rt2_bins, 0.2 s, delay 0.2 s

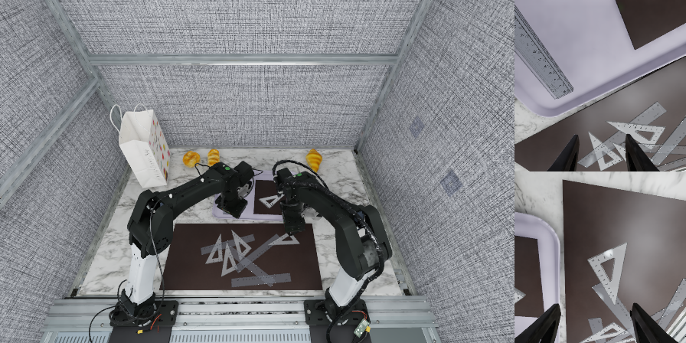R 268 -174 88, -4 1 -100, -99 -12 3, 69. L 319 35 86, 4 -2 -100, -53 -85 0, 43. Camera -126 -52 876, 64 0 -77, -1 -100 0

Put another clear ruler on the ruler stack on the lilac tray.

0 129 129 117 128 127 128 65 82 116 129 133 130 83 135
